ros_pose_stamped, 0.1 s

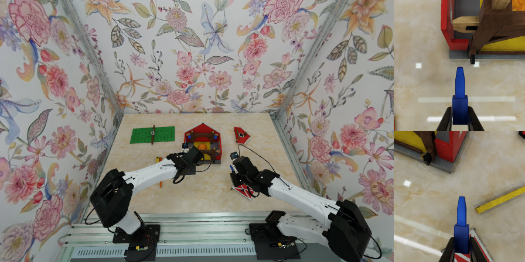R 244 -161 96, 56 13 -82, 34 -94 8, 16. L 283 92 99, 50 0 -87, -1 -100 -1, 15. Camera -130 47 872, 65 -2 -76, -1 -100 1
right_pose: {position: {x: 0.2443, y: -0.1606, z: 0.0958}, orientation: {x: -0.937, y: -0.175, z: -0.304, w: 0.015}}
right_gripper: {position: 0.0156}
left_pose: {position: {x: 0.2830, y: 0.0925, z: 0.0987}, orientation: {x: -0.966, y: 0.008, z: -0.259, w: 0.002}}
left_gripper: {position: 0.0150}

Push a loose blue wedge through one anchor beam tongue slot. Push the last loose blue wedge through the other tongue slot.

right_pose: {position: {x: 0.2705, y: -0.1451, z: 0.1205}, orientation: {x: -0.937, y: -0.068, z: -0.340, w: 0.027}}
right_gripper: {position: 0.0000}
left_pose: {position: {x: 0.2978, y: 0.0824, z: 0.1052}, orientation: {x: -0.959, y: 0.014, z: -0.284, w: -0.007}}
left_gripper: {position: 0.0000}
